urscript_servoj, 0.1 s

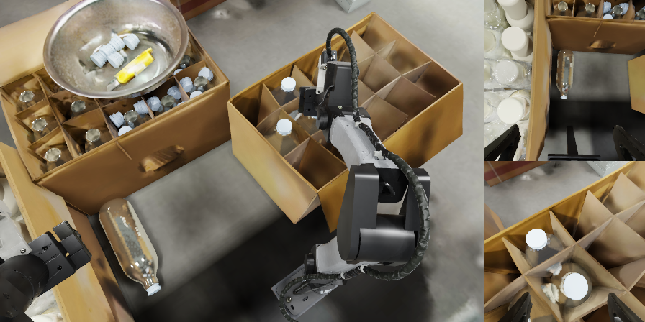R joints -37 91 55 -7 -1 -2, 349 -428 434, 59 -42 -69, -57 -82 2, 73. L joints 13 77 99 -84 7 10, 274 215 626, 48 -1 -87, 2 -100 2, 93. Camera 58 6 1127, 33 -22 -92, -56 -83 0
servoj([-0.6465, 1.5917, 0.9544, -0.1205, -0.0216, -0.0386]) # right
rq_move(55) # right
servoj([0.2259, 1.3401, 1.7275, -1.4662, 0.1136, 0.1784]) # left
rq_move(1) # left

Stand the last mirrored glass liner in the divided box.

servoj([-0.5944, 1.5331, 0.8947, -0.1435, -0.1157, -0.1207]) # right
rq_move(53) # right
rq_move(0) # left
